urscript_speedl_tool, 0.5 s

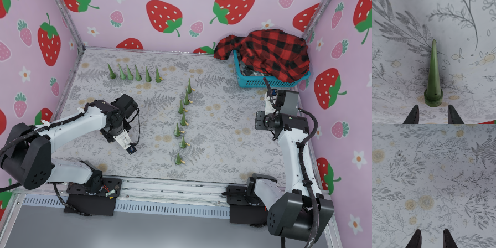R 315 720 427, 4 83 56, 100 0 -6, 22. L -265 813 406, -21 95 22, -75 -2 -66, 30. Camera 876, 2 87 49, 100 -2 0

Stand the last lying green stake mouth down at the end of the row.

speedl(in_tool([0.000, 0.000, 0.000, 0.00, 0.00, 0.00]), a=5) # right
rq_move(193) # right
speedl(in_tool([0.020, 0.001, 0.060, 0.01, -0.04, 0.01]), a=5) # left
rq_move(174) # left
